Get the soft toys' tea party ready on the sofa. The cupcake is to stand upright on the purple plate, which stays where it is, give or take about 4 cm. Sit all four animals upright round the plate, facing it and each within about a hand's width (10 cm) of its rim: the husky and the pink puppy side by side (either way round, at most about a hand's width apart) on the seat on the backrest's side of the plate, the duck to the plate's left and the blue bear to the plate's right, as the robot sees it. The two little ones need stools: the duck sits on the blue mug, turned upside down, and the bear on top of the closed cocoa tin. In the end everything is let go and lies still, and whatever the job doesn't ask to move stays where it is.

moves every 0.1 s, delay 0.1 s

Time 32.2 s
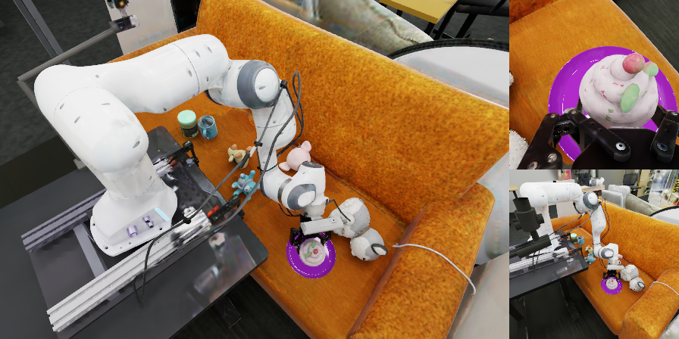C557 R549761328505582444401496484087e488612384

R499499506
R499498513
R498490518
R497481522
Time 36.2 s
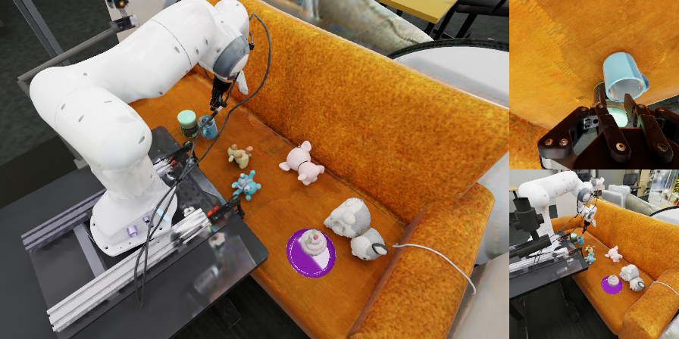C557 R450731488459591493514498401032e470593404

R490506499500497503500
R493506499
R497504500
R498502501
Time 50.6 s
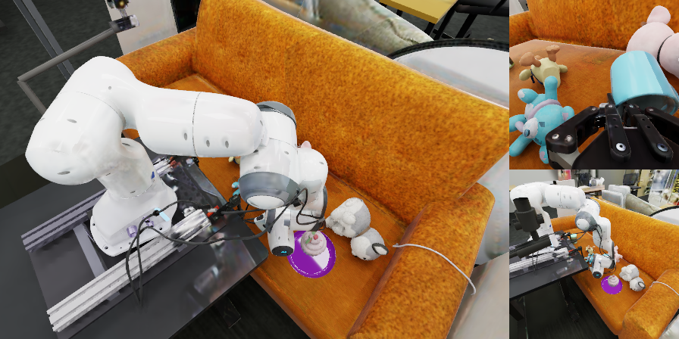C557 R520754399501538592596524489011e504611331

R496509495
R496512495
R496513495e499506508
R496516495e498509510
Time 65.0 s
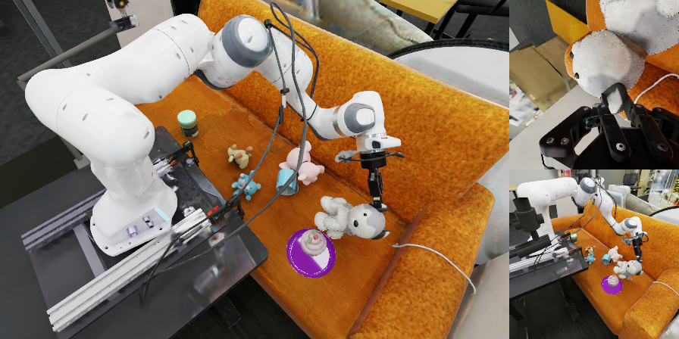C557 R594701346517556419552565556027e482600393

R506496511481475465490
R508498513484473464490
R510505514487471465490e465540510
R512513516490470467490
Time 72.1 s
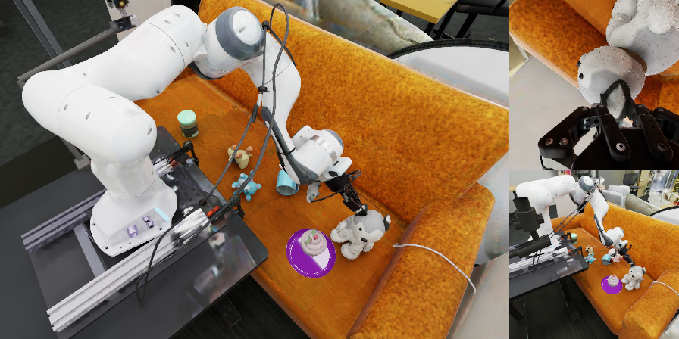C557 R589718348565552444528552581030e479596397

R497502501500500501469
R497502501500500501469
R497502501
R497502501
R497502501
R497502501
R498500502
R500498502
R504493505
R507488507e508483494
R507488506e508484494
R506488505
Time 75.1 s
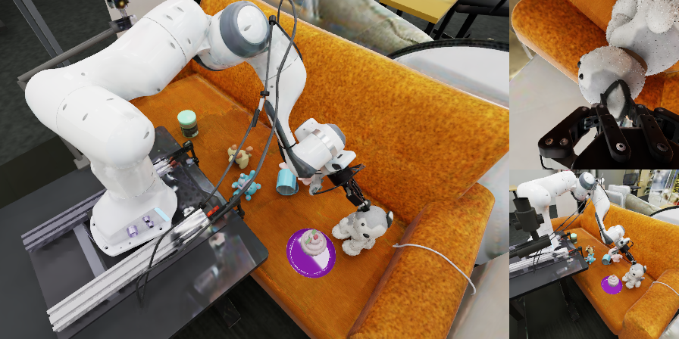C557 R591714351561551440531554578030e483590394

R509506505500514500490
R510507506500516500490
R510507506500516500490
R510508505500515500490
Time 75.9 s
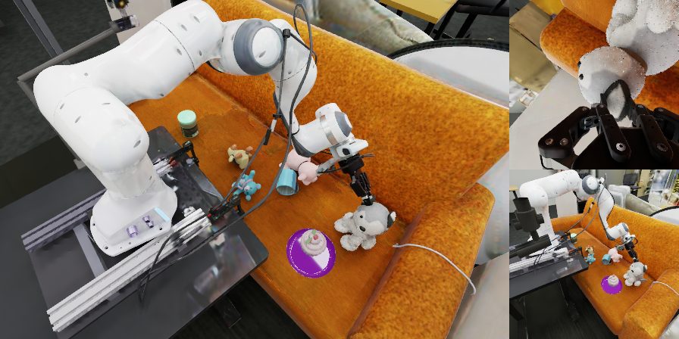C557 R594711354538549422555556562030e490593386

R510522504499515499490
R508526504499512499490
R507529504500508499490
R505530504501505499490
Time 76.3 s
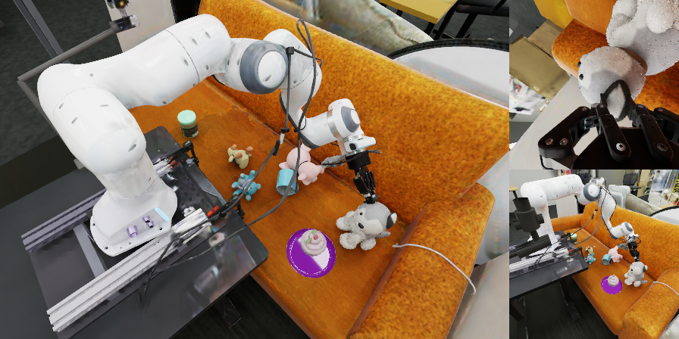C557 R596711354528547417563556553030e492599382

R504530503e502542481
R503528504
R503524504
R504521503
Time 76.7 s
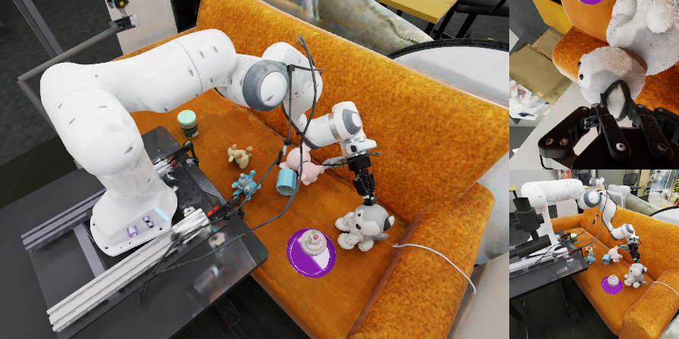C557 R596716355524548416566556551030e493606379

R503521502
R502519502
R501518502
R501516502
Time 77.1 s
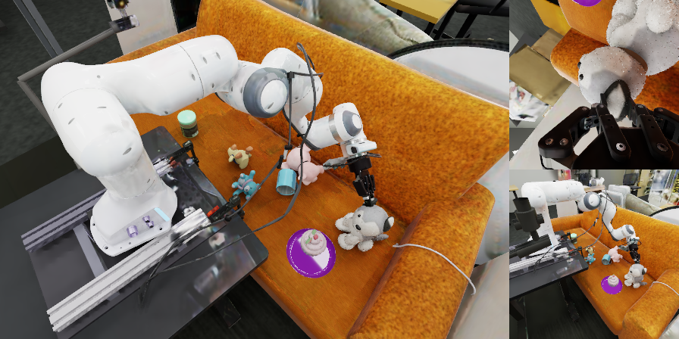C557 R597717355524549416566555551030e493609377

R501515502
R501514502
R501513502
R501511502
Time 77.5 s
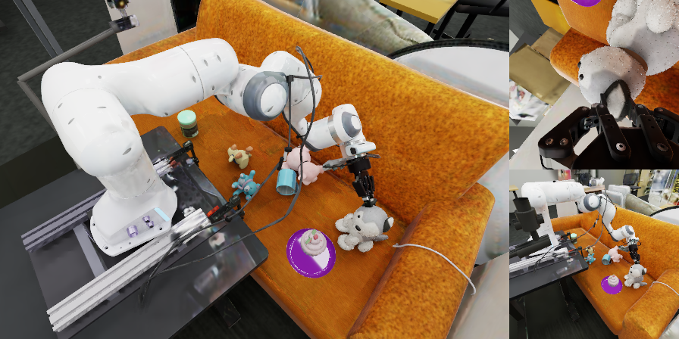C557 R597718355525548416566556551030e493611377

R501511502
R501511501
R501510501
R501510501
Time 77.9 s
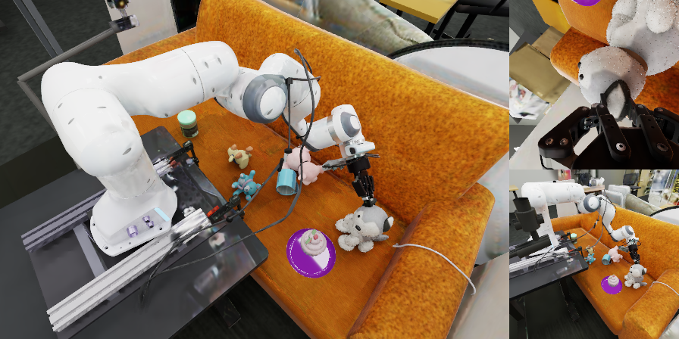C557 R597719355525547415566556550030e492612377

R501510501
R501510501
R500504501501499500534
R500498501501500500534
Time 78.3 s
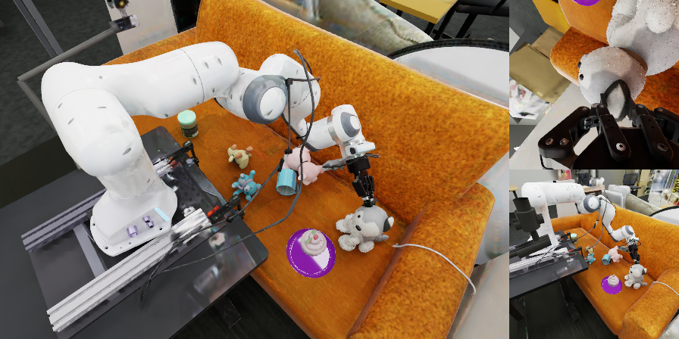C557 R597719355525547415566556550030e492613376

R497493509501500500534
R495489517501500500526
R489478536501500501516
R482469553501500501506
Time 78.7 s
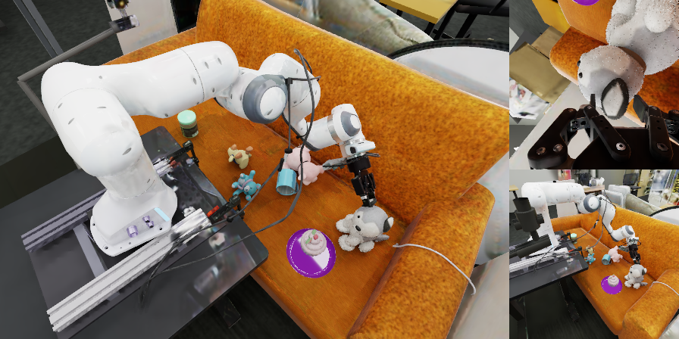C557 R597718357525547415566556550061e492612377

R464470565504495507500
R449475569506490514500
R431483565507488518500
R422488561509486519500
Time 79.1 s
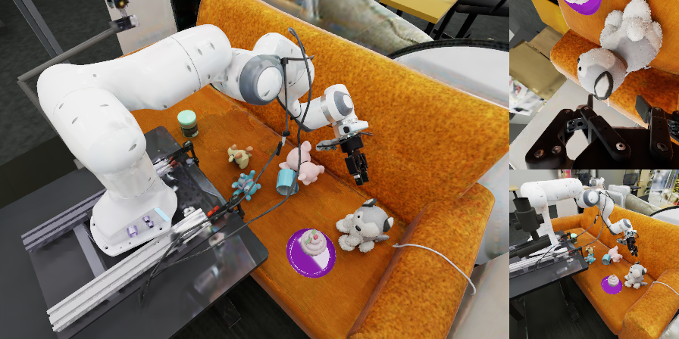C557 R591712375527551418559558556063e489603385

R416492556509486519524e478415525
R413493552509486519524
R412494549509486518522
R413495548509486517512
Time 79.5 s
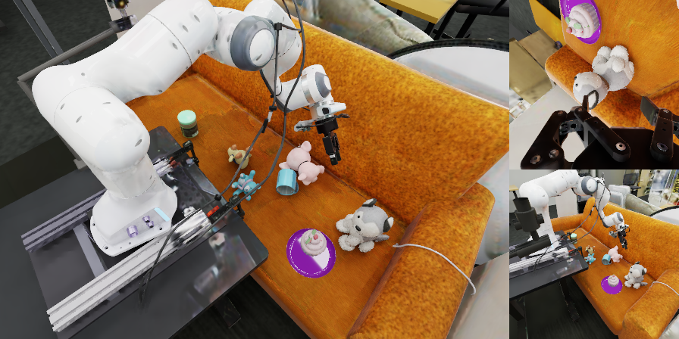C557 R570711395527561426540563567080e483586393

R414495548509486517500
R414496548508486516500
R415497547508486516500
R415499547508486516500
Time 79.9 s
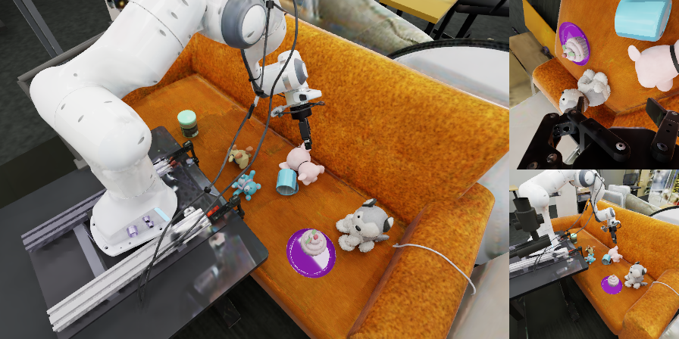C557 R547712413526571434520563575088e478575397

R415500546509487516500
R415501546509488516500
R415502545509489516500
R415502545508489516500
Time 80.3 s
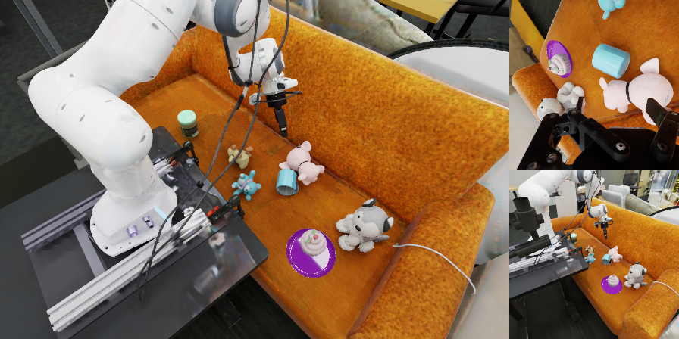C557 R525713430523579443499559581088e473569399

R415503545508489516500
R415505546508489516500
R415506546508489516500
R416508546508489516500
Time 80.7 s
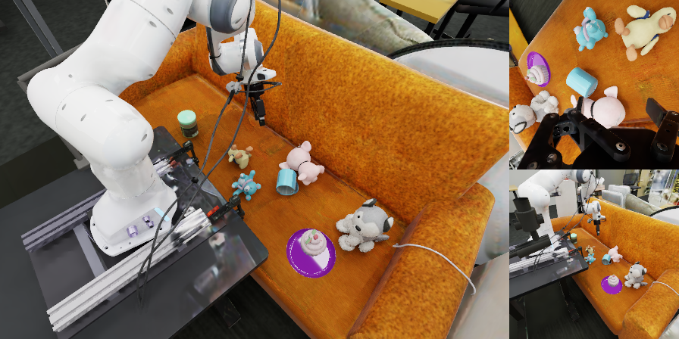C557 R502714446517586452479551584088e469568402

R416511546508489517500
R416514547507489517500e479512515
R417518548507489517500e479519517
R418520550508488517500
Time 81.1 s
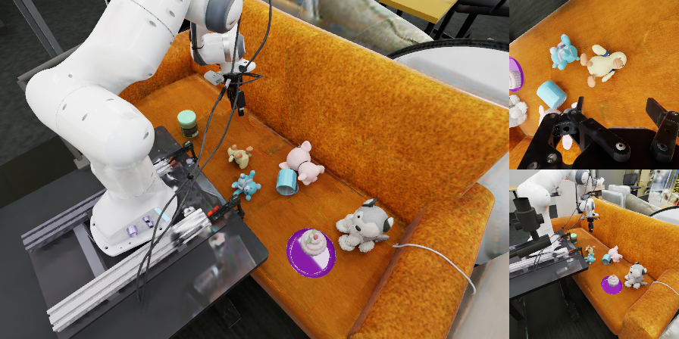C557 R478715461508591459461540583088e465569404

R417522551508488517500
R417524551508488517500
R418526550508488518500
R418529549508488519500
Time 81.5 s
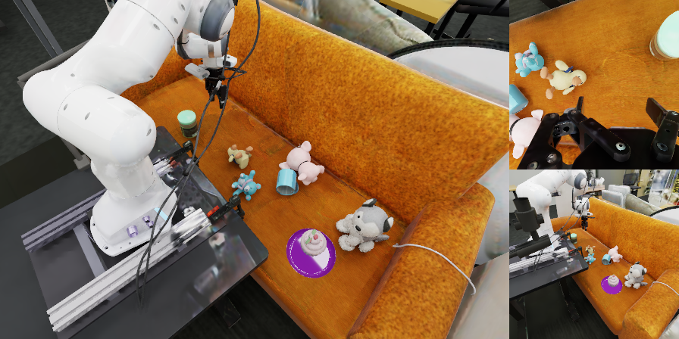C557 R453719478497595468441524577088e459578409

R424532543508488519500
R429534538507488518500
R446535525506490515500
R459535514505493512500
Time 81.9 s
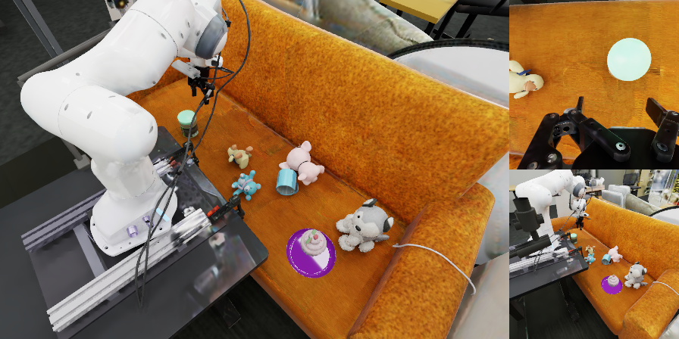C557 R436724489486595473429509570088e456588412

R473527506503496508500
R481518504502499505500
R484510504501501503500
R484506503
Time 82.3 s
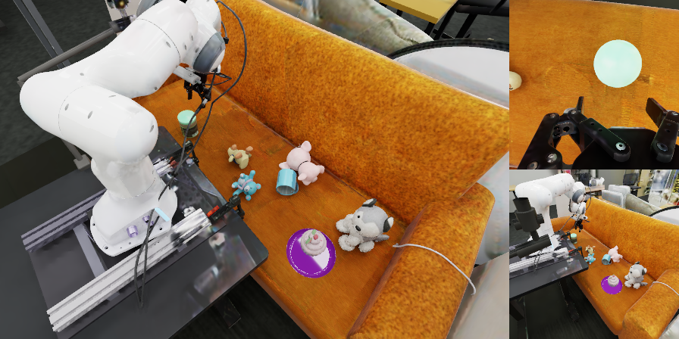C557 R432731491480595474425502566088e454597412

R483504502
R483504500
R485504499
R490504500
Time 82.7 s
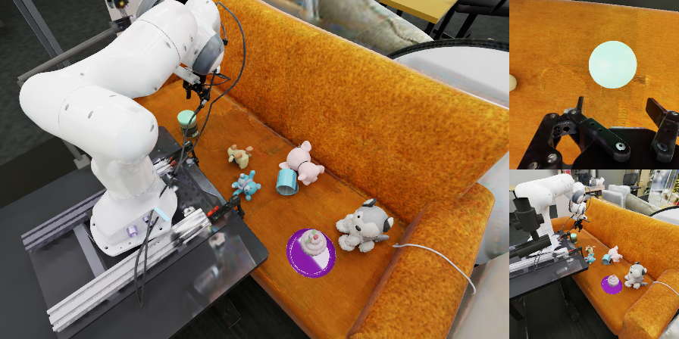C557 R429731492478594475426501567088e453598412

R497503500
R503502500
R505501500
R504500500
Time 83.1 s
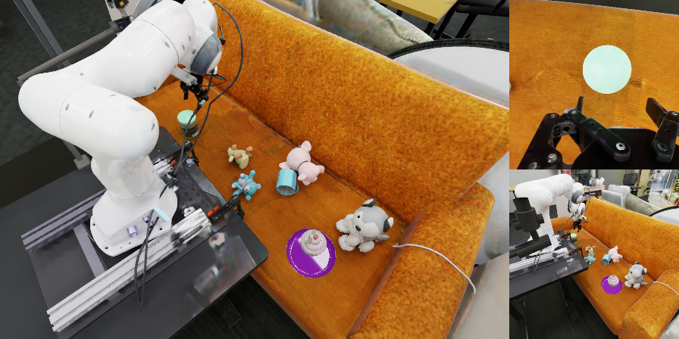C557 R427732492478594475426500567088e452598413

hold
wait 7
R498503496
R498506492
R496515488
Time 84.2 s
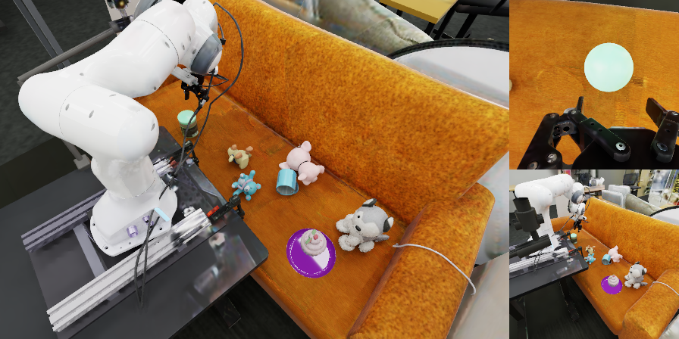C557 R427732492478594475426501567088e452599413

R495523485
R493533484
R492539485
R488540483
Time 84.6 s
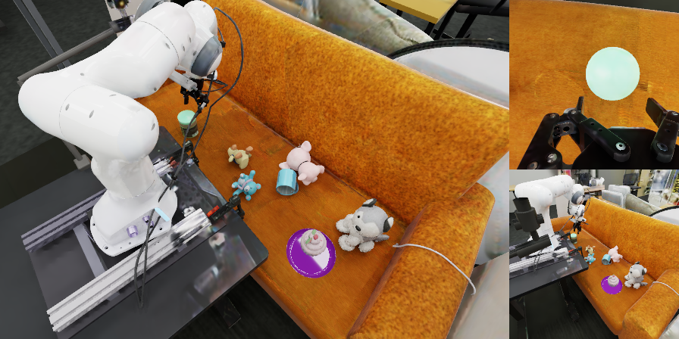C557 R426738488478594475426501567088e452601413

R486538483e487519501
R484529483e488510502
R483521482
R485511485
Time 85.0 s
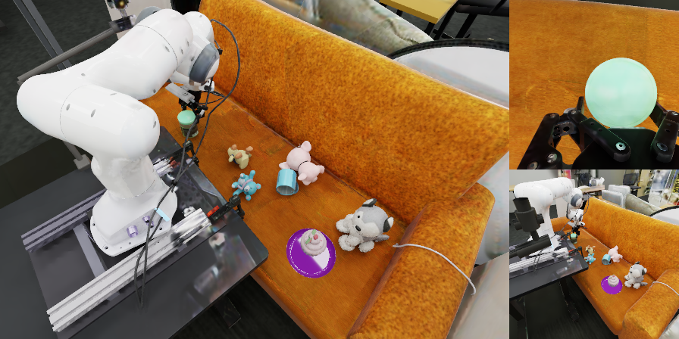C557 R421748483478594475426501567088e449605413

R490505488
R496502491
R499500494
R499499495
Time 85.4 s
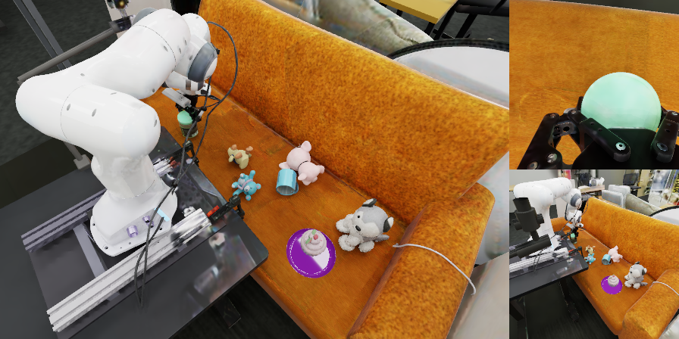C557 R418751481478594475426501567088e448606413

R499498495
R499498495500500500460
R499498495500500500460
R499498495500500500460
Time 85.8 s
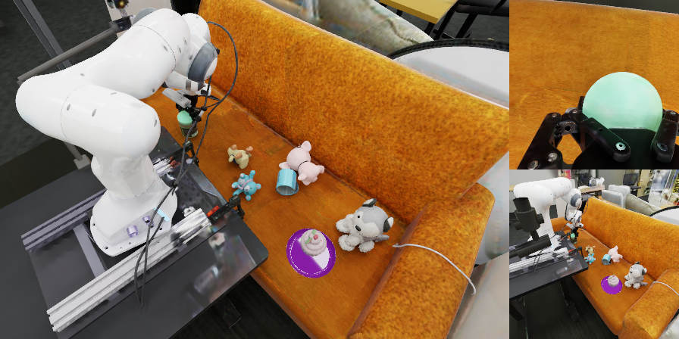C557 R419751481479595476426501567084e448606413

R498501494499500500460
R498499496499500500460
R499499497499500500460
R499499497
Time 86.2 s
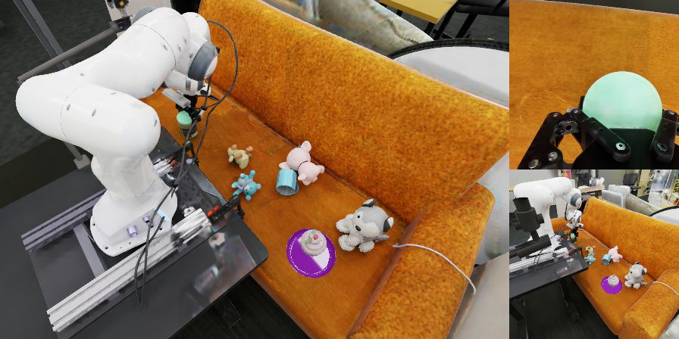C557 R418751480479595476426501567083e448605413

R500499498
hold
hold
R501494499
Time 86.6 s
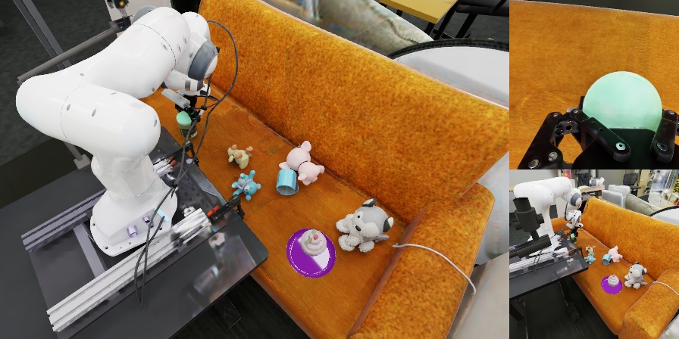C557 R418751479478594475426501567083e448604413

R501488500
R501475500
R502462503
R502465505e504465503
R501472505e502472502
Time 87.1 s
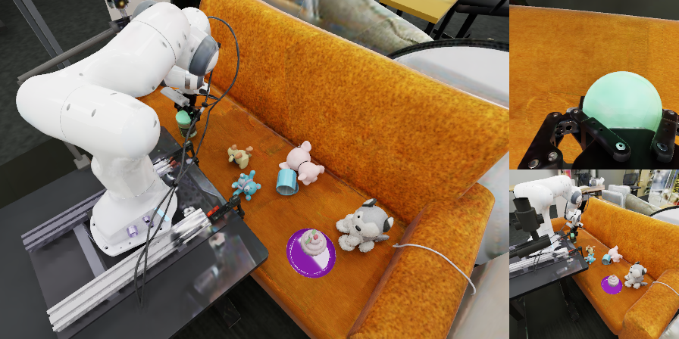C557 R418747478479594474426502567083e449601413

R499483503
R499491502
R500495503
R500496505
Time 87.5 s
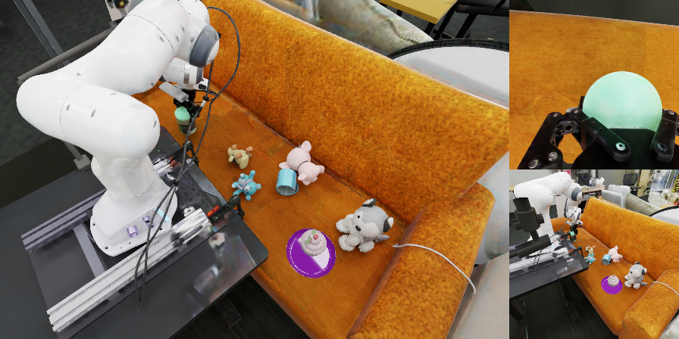C557 R418742478479594474426502567083e450595414

R500495506
R500496505
R500497503
R499499502
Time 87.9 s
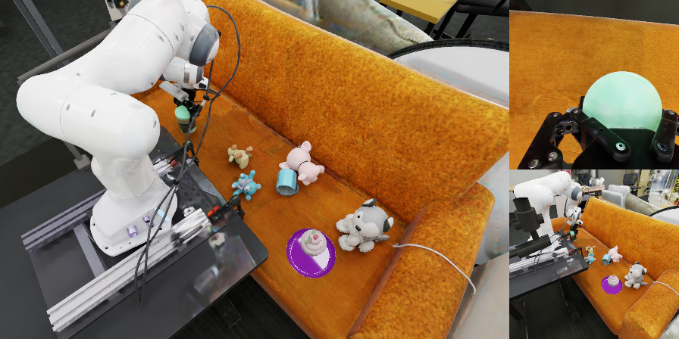C557 R418741479478594475427501568083e450595414

hold
hold
hold
hold
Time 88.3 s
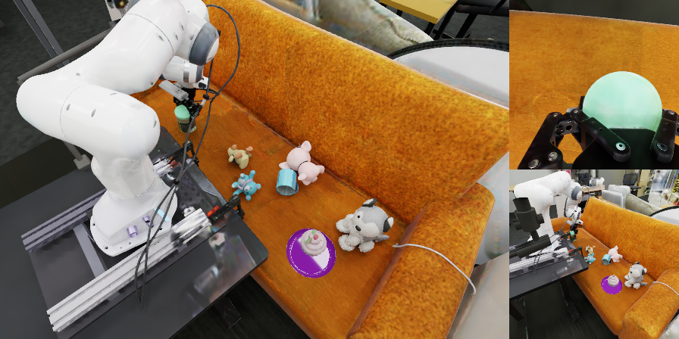C557 R418741479479594475426501567083e450594414

hold
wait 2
R501491500
R502481499500499500490
R511463488501496500490
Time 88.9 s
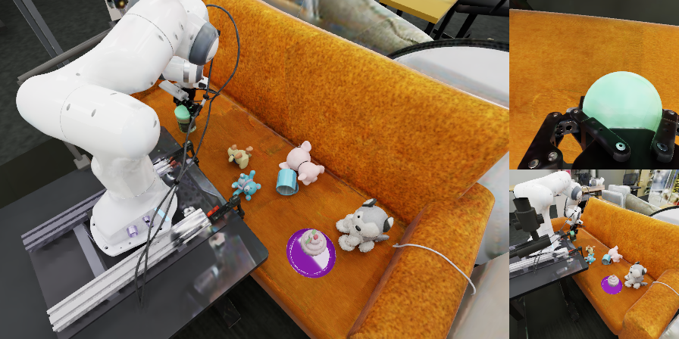C557 R418740479479594475426501567083e450593414

R520448476501494501490
R535442458500492501490
R546441443500491501490
R552448432500490500490
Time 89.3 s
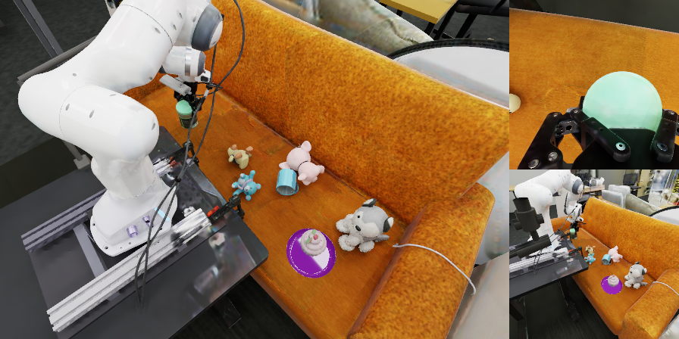C557 R426728474480595475422500562083e456579411

R553454426501490500490
R551461424501489500490
R550466425501489500490
R550470427502489500490
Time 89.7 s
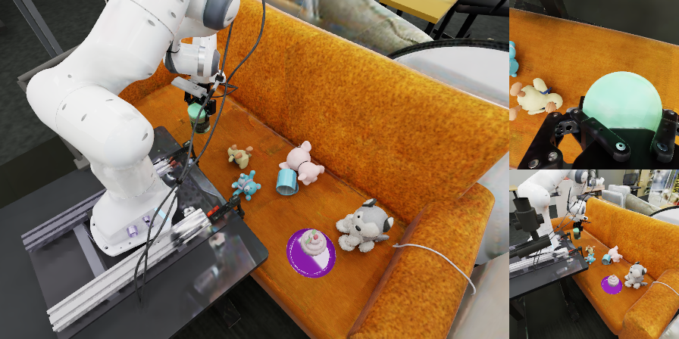C557 R443718454482594473417500556083e466563401

R551473429502489500490
R552476430503489499490
R553478432503489499490e514461460
R553481433503489499490
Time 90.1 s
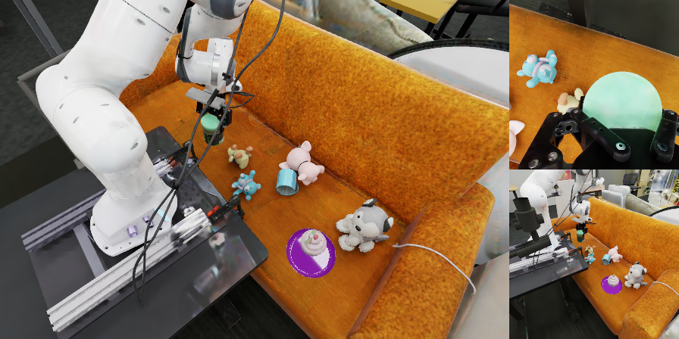C557 R460712433483595472413499549083e473552390

R552482434502489499490
R552484436502488499490
R552486437503488500490
R552489437503488500490
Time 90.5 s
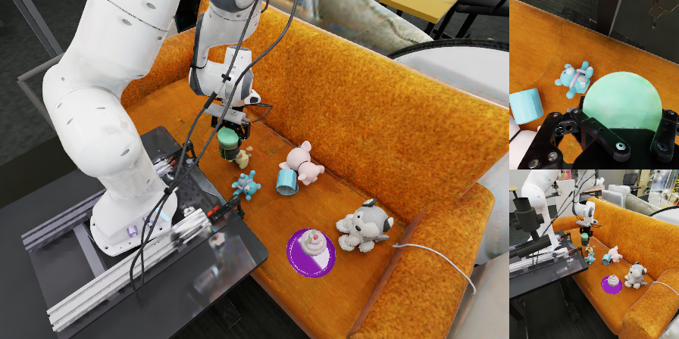C557 R476710415486595471409499542083e477545380

R553491437503489500490
R553494438503489500490
R553495439503489500490
R553497441503488500490
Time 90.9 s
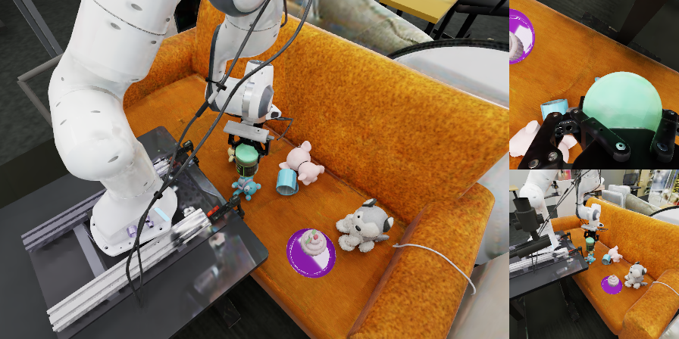C557 R493708394488595471406499535083e482541370

R553499441503488500490
R554501442503488500490
R555503442503488499490
R557505443503488499490
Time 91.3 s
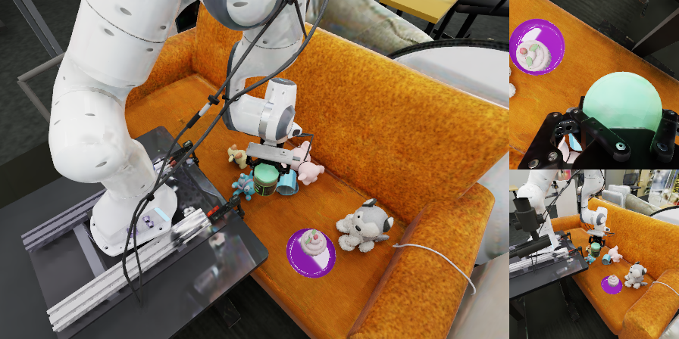C557 R509708374490595472404498527083e486541359

R559508444502488499490
R559513444502488500490
R560518445502488500490
R561522445503488500490
